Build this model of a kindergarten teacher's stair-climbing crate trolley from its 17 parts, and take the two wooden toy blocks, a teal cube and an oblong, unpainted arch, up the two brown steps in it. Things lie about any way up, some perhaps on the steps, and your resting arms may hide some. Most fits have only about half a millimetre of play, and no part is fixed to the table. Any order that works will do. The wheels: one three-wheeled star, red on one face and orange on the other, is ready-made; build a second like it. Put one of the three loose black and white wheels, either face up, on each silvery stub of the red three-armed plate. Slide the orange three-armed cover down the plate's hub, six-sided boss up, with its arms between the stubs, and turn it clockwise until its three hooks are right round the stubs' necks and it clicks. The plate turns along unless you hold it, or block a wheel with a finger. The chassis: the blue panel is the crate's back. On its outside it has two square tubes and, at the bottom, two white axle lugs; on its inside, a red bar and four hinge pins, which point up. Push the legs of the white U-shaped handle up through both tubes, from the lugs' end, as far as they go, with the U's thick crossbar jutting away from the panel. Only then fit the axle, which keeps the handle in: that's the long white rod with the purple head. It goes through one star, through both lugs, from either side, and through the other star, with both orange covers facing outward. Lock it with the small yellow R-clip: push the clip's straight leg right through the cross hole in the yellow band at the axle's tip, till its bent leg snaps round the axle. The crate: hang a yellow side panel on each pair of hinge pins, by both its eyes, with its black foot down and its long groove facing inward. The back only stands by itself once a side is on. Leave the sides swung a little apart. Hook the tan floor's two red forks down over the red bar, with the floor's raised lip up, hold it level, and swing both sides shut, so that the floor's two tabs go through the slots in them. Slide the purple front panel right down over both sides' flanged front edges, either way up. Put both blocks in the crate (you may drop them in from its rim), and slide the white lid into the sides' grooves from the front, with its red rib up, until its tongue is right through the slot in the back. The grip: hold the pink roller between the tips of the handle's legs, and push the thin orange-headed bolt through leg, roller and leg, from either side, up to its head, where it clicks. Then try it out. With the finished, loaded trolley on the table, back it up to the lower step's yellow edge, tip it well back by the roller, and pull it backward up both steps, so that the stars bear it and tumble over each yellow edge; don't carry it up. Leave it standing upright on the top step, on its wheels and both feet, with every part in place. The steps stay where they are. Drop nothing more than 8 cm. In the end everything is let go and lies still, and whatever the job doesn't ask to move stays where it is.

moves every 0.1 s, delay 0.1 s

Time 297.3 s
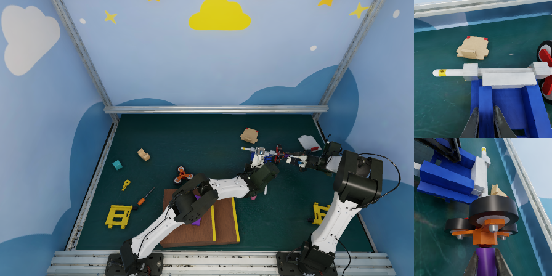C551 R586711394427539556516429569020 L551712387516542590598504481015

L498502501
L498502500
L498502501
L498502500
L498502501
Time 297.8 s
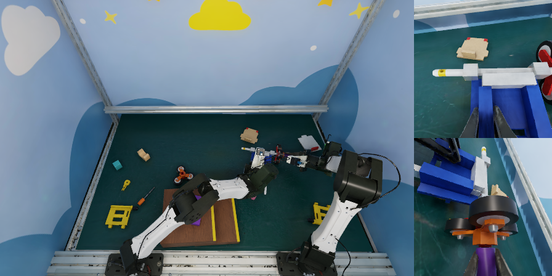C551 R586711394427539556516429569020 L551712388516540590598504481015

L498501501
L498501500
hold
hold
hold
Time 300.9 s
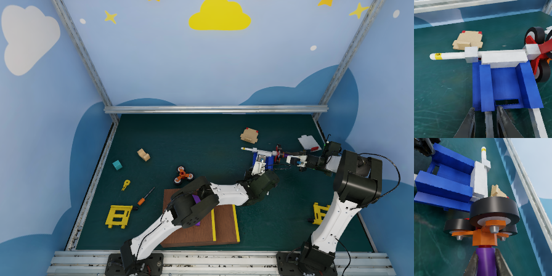C551 R586711394427539556515429569020 L551711380519541589598503478024

L496495501
L498502500
L498505500
L499504500
L500504500
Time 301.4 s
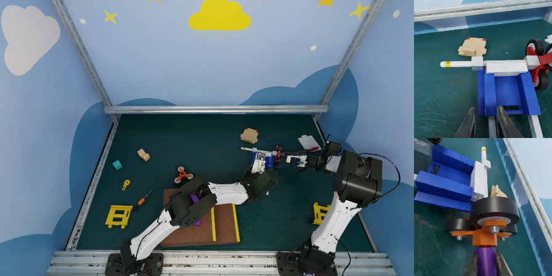C551 R586711394427539556515429569020 L551709380517539590598503480024

L500503500
L501503500
L501503500
L501503500
L501503500
L500503500
L495499495498499500500
L489495490496498500500
L476493497491496500500
L467487505488494498500
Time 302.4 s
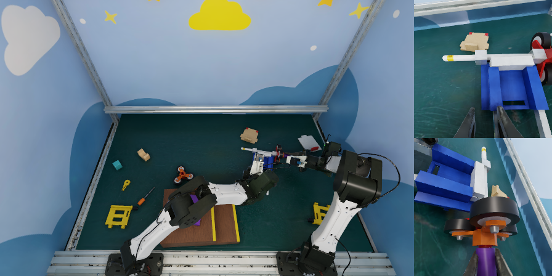C551 R586712394426539556516430569020 L547712378514544589598505482024

L469485510488495496500
L461491516486493497500
L456500517484492498500
L459506513483493499500
L458506510482492498500
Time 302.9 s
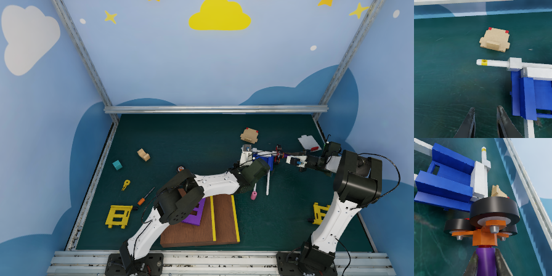C551 R586712394426539556516430569020 L535707384509554583600499490024

L458503507481492497500
L462500505483492496500
L461497504483491495500
L460495503482490494500
L467494501484491495500
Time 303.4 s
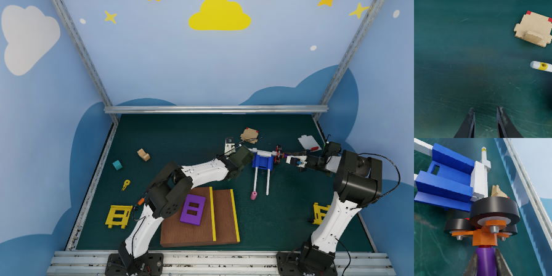C551 R586712394426539556516430569020 L519710388500571571600496503024

L465491500484490494506
L463490498484489493506
L469491496486491494500
L465489495485489494500
L463489493484487493500
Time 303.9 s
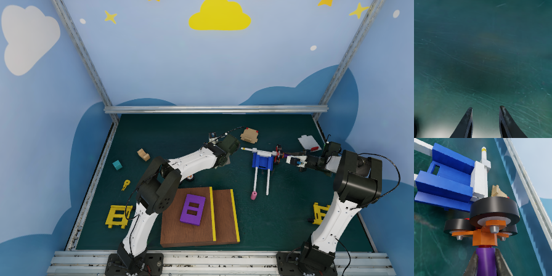C551 R586712394426539556516430569020 L503709389495584555598493520029

L471490492486490494500
L467489489485488494500
L465489486484487493500
L474490487487489494500
L470489484486487494506
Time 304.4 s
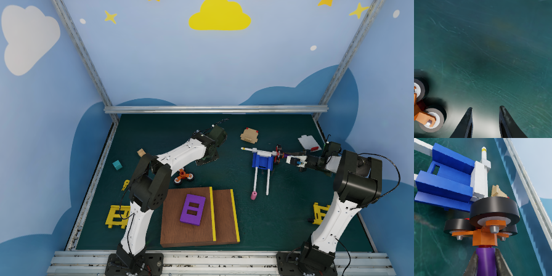C551 R586712394426539556516430569020 L490707387493592538592492537029

L468489481485486493506
L464488476482483492505
L461488475481481492500
L472490479485486494500
L479493477486487494500
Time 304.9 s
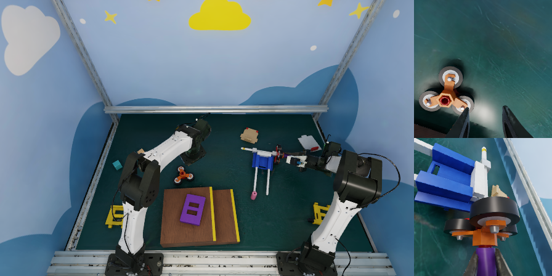C551 R586712394426539556516430569020 L478705383493597522583493555036

L483494477487489494500
L483494477487489494500
L484495481489491496500
L487500482490492497505
L491504482491494497505
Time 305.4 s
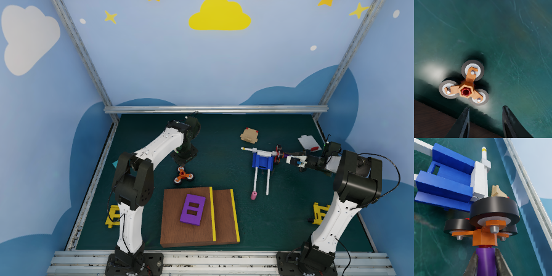C551 R586712394426539556516430569020 L471704379497599511575495567039

L491506483491494497500
L490506484492494498500
L490504486493495498500
L491504486493495498500
L492504487493495498500
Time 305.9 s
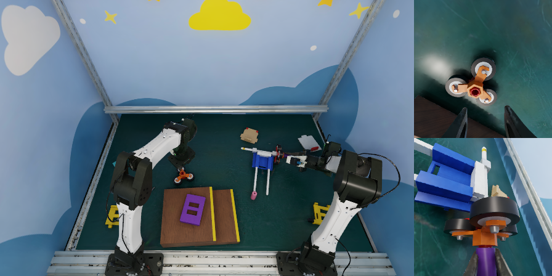C551 R586712394426539556516430569020 L469706376498600505571498570041

L494502489494496498500
L495501490495497499500
L496500490496498499500
L496500491496498499500
L497499491496499499500
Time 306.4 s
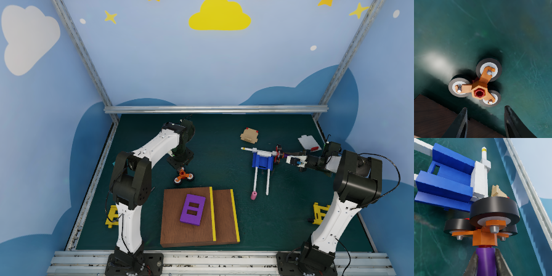C551 R586711394426539556516430569020 L468707375499600503569499572041

L497498493497499499500
L497498493497499499500
L498499494
L498500495
L499501496
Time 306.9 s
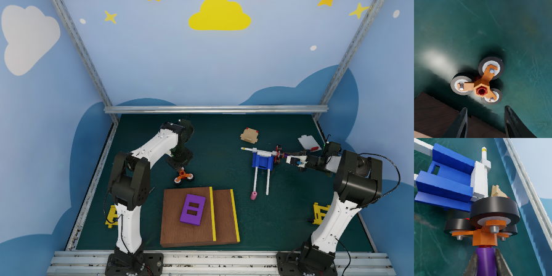C551 R586711394426539556516430569020 L467707374501600502568498573041

L499501498
hold
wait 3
L500507500500499500500
L500514500499498500500
L501520500499497500500
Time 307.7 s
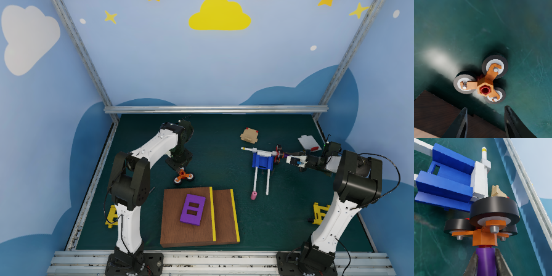C551 R586711394426539556516430569020 L467708372500600499568501573041

L502520503501497500500
L502520505
L503519505
L503517506
L503517506
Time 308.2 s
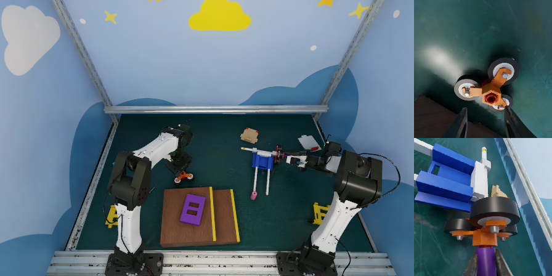C551 R586711394426539556516430569020 L466712372500600499566501575041

L503515505
L502516504
L502518503
L502519503
L502517503
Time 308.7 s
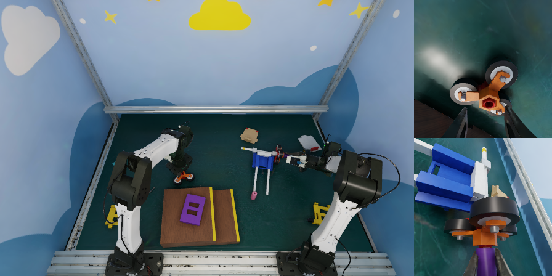C551 R586711394426539556516430569020 L467714372501600501566499575041

L502515503
L501514502
L501514502
L501514501
L501514501
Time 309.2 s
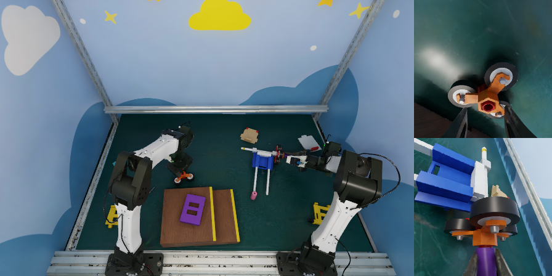C551 R586711394426539556516430569020 L467715373501600501566499575041

L501512501
L501507501
L501502501
hold
hold
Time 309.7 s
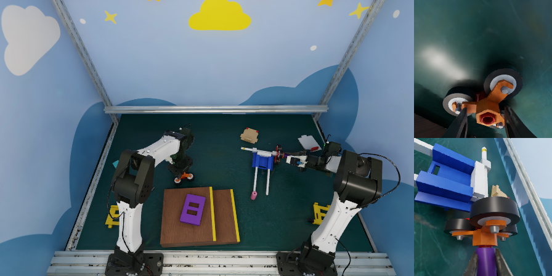C551 R586711394426539556516430569020 L467718373500600500566500575041

hold
L500499500500500500488
L500499500500500500488
L500499500500500500493
hold
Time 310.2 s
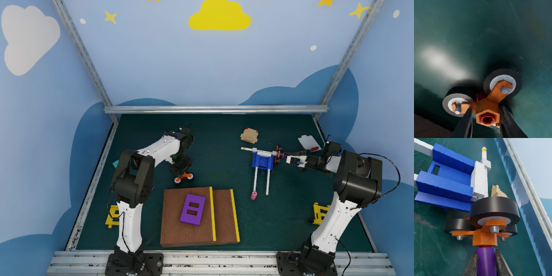C551 R586711394426539556516430569020 L467718373500600500566500576029

hold
hold
L500499500500500500471
L500499500500500500471
L500499500500500500477
L500499500500500500477
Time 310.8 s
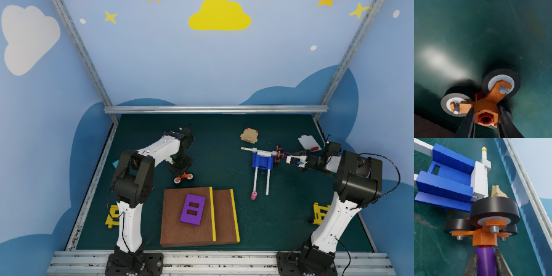C551 R586711394426539556516430569020 L467718373500600500566500576025

L500499500500500500477
L500493500
L499488500
L499480500
L500474500
L500476501
L500481500
L500486499
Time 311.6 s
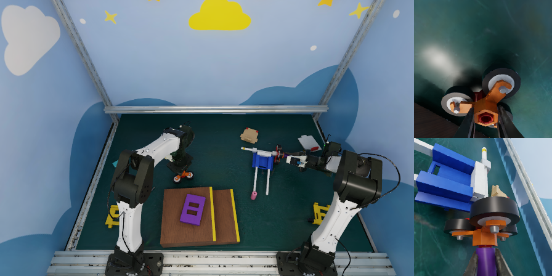C551 R586711394426539556516430569020 L467715373500600498566501576025

L500487500
L500487501
L501487502
L501488502
L501489503
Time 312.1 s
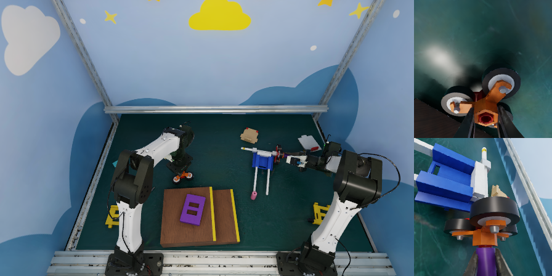C551 R586711394426539556516430569020 L467714373500600498566502576024

L500493502
L500498501
hold
L500502500
L500502500
L500502500
L500502500
L500502500
L500502500
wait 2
L505490505501501498490
L511477511502503495490
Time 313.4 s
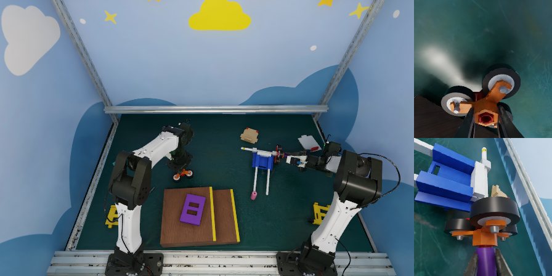C551 R586711394426539556516430569020 L467711373501600500566499576024

L522476521505506489490
L530483526506509485490
L523497515502508488490
L526507519503509486490
L531510525505511484490
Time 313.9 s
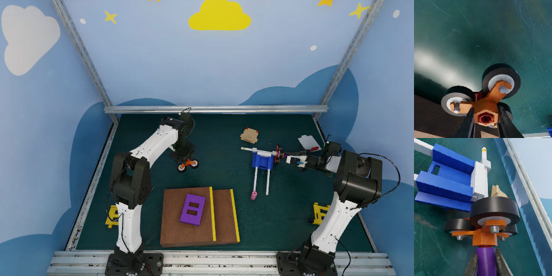C551 R586711394426539556516430569020 L473702380512599507569487571024

L528508526506509485490
L532505532509510483490
L534503536511512481490
L528503531510510484490
L530503533512511483490
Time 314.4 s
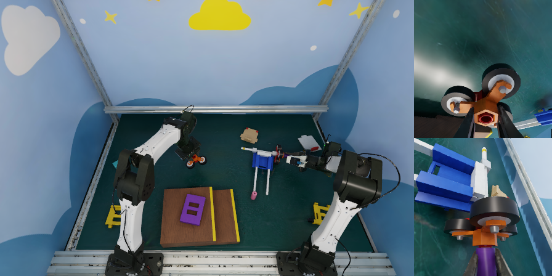C551 R586711394426539556516430569020 L482703387528595511573472563024

L533502534513513481490
L537501538515515479490
L539500541517516478490
L538496540519517478490
L538492539521518477490
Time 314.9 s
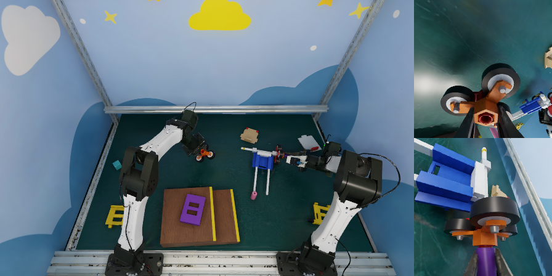C551 R586711394426539556516430569020 L493706397548586517573450547024

L537488538522518477490
L536487537523519477490
L534486534524519478490
L533485532525519478490
L531484528526520479490
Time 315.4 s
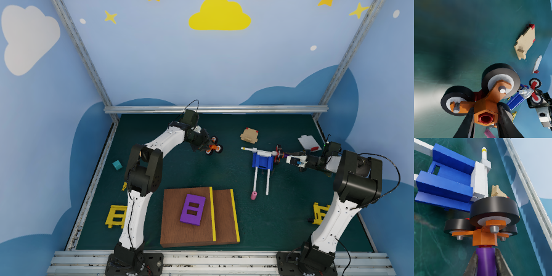C551 R586711394426539556516430569020 L502706405566572520568431526024

L530482527527520479490
L527481524528520479490
L525480522528520479490
L523480519529520480490
L521480516529521480490
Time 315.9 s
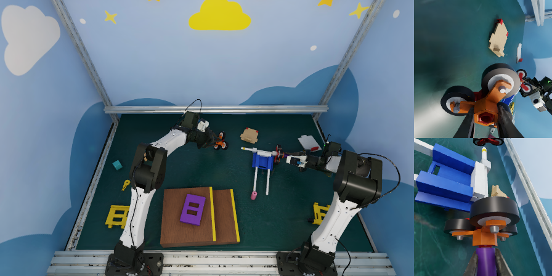C551 R586711394426539556516430569020 L510706411581555520556417499024

L519481512530521481490
L517481509531521481490
L514483506532521481490
L512484503532521482490
L510485501533520482490
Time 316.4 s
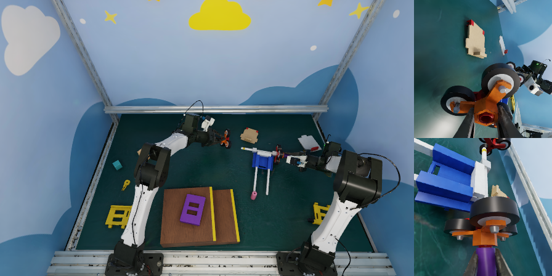C551 R586711394426539556516430569020 L516706414593535513537413468024

L508486498533520483490
L506487495534521483490
L505489492534521483490
L506492488534521484490
L507494484534521484490
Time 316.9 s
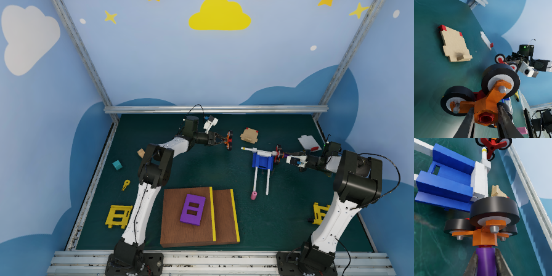C551 R586711394426539556516430569020 L518707412598518502516420442024

L510496481534521485490
L513497479533520486490
L511496482528516488490
L513494483523513490490
L515493484519511492490
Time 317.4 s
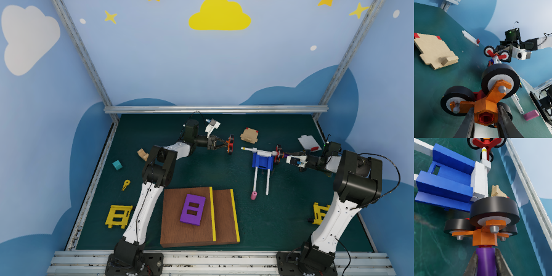C551 R586711394426539556516430569020 L520709409599508491498435424024

L515494486517509493490
L514496487515508494490
L512499489513507494490
L511501490512507495490
L510501490511507495490
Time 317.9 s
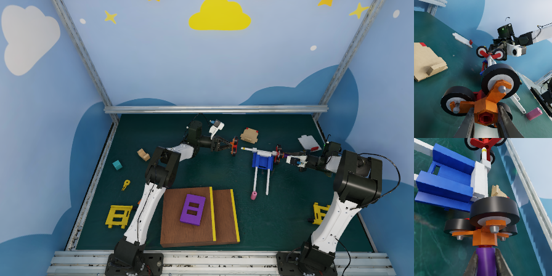C551 R586711394426539556516430569020 L525708407599505487493441419024

L509500490510506496490
L507499490510506496490
L505499492509505496490
L504499493509505496490
L503499493509505496490
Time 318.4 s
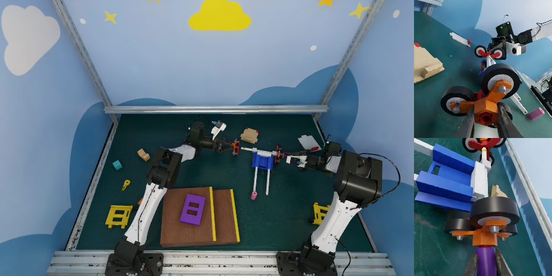C551 R586711394426539556516430569020 L527708406599505486491442419024

L503499493509505496490
L503500493509505496490
L502500494508504497490
L502499495506503497490
L501496497505502498490
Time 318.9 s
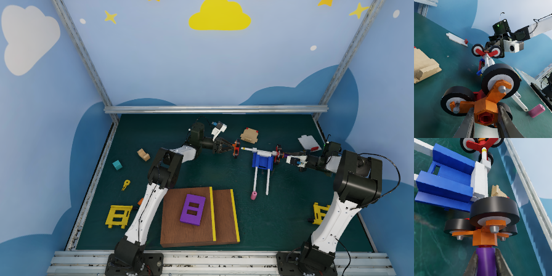C551 R586711394426539556516430569020 L527709404598504482487446417025

L500496500503501499490
L500498501
hold
hold
L499502501
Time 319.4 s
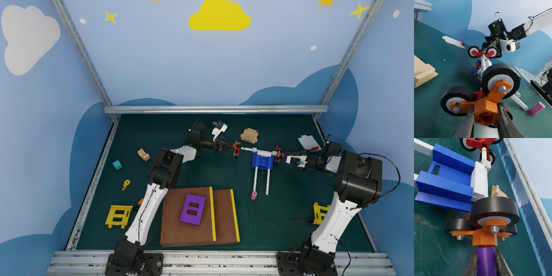C551 R586711394427539556516430569020 L527708404598503481485450415025

L499502501
hold
hold
hold
hold
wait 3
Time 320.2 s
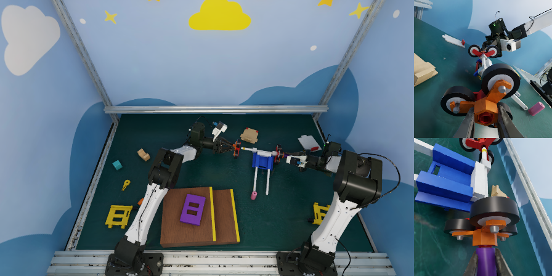C551 R586711394427539556516430569020 L527708404598503481485449416025

hold
L501500500
L502501500
L503501500
L504500501
L504500501
L503500500
L503501500
L503501500
L503501500
L503501500
L503501499
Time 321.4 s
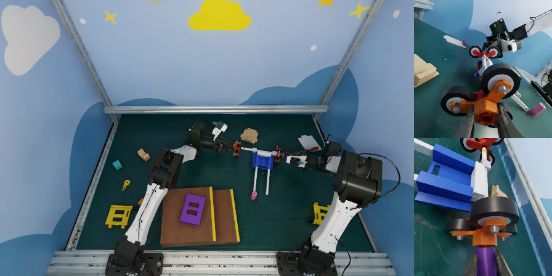C551 R586711394427539556516430569020 L528708404598503482486449415025

L502502499
hold
hold
hold
hold
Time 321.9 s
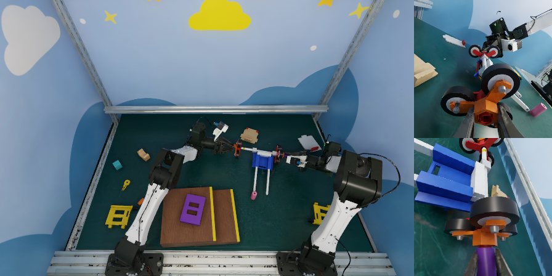C551 R586711394427539556516430569020 L529709404598503481486449415025

hold
L498499502
L497499503
L497499502
L497500502
L498501500
L498501500
L498501500
L498501501
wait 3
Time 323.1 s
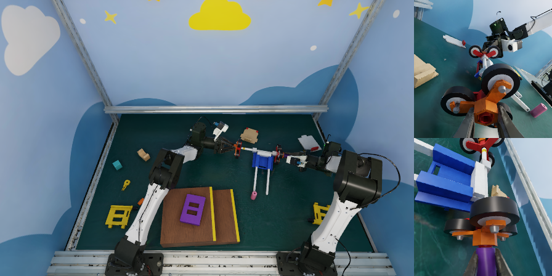C551 R586711394427539556516430569020 L529709404598503481486449415025

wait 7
L499500499
hold
hold
hold
hold
L501500499
L504500498
L505500498
L506500498
L507500498
L508500498
